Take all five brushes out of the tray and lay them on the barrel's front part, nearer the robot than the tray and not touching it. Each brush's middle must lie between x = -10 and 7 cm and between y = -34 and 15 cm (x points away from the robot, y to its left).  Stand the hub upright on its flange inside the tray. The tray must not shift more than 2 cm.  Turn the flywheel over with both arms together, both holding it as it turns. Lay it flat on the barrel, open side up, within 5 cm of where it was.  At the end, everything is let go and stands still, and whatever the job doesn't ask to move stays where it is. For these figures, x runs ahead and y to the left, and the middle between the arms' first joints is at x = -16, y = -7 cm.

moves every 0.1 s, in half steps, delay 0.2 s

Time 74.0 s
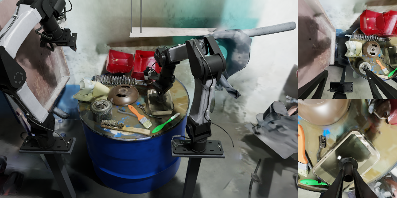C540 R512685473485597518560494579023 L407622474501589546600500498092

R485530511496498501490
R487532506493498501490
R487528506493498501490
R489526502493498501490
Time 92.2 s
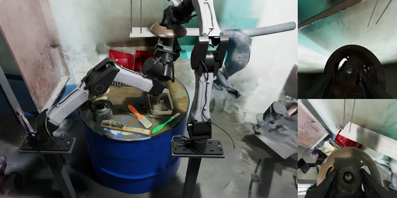C540 R518604497451570551581514557058 L519615493512447584405471495061

R498488507507500502490 L497490508500498494495
R498488507507500502490 L496482517500496492495
R498488507507500502490 L494474524501496486494
R498488507506500500490 L494476527501494486500
R498488507506500500490 L491482529501494480495
R500488508507500502490 L490486533503494476500
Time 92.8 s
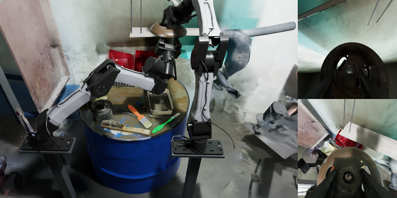C540 R518604497451570551581514557058 L520611494509445583403476494054

R501488507507500499490 L487494530501494483500
R498488507507500499490 L487500525498494491500
R498488507507500499490 L489504518493496498480
R501488507507500499490 L491504514493496498480
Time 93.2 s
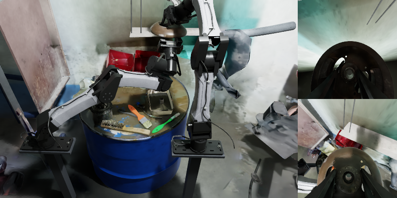C540 R518604497451570551581515557058 L520608496502441581401487493050

R502488509507500499490 L491506514494496500490
R498488507507500502490 L494506514494496500500
R498488507507500502490 L492506512494496500500
R498490507 L494504511
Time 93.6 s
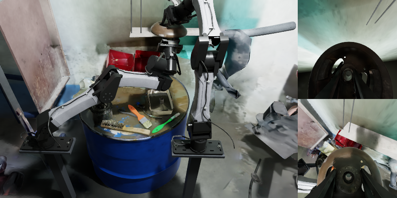C540 R518604497452570552581514557058 L520608497501441581401488492030

R498490507 L494502508496498498469
R498490507 L496500504499500499469
R497492505 L499498501500500500476
R497490505 L499500501500500500476
